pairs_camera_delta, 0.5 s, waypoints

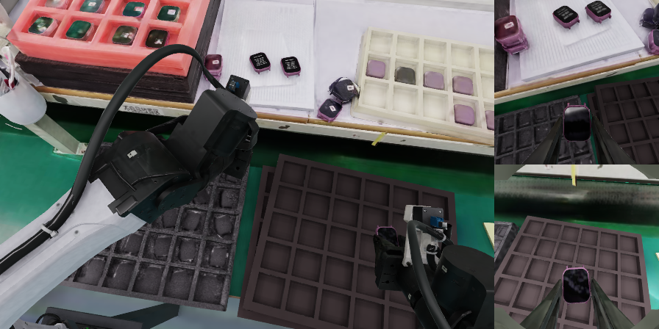R 263 142 496, 6 -35 93, 100 5 -5, 39. L -24 -46 502, 25 -28 93, 93 35 -15, 38. Camera 699, 0 -40 -92

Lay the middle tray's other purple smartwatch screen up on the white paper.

R: position x=-30 y=-53 z=-23 rotation rx=+1.4 ry=-2.0 rz=-3.9 grip=-39 | L: position x=-8 y=-69 z=-39 rotation rx=+6.8 ry=+3.7 rz=+0.1 grip=-38
